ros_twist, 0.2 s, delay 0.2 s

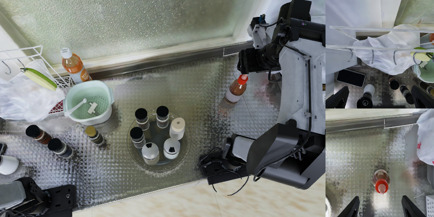R 236 -405 203, 42 -3 -91, -9 -100 0, 64. L 280 361 299, 46 1 -89, 0 -100 -1, 94. Camera -107 -55 742, 43 -9 -90, -21 -98 0

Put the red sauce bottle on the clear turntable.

right_twist: {linear: {x: 0.003, y: -0.002, z: -0.152}, angular: {x: 0.01, y: -0.01, z: -0.03}}
right_gripper: {position: 0.059}
left_twist: {linear: {x: 0.000, y: 0.000, z: 0.000}, angular: {x: 0.00, y: 0.00, z: 0.00}}
left_gripper: {position: 0.095}
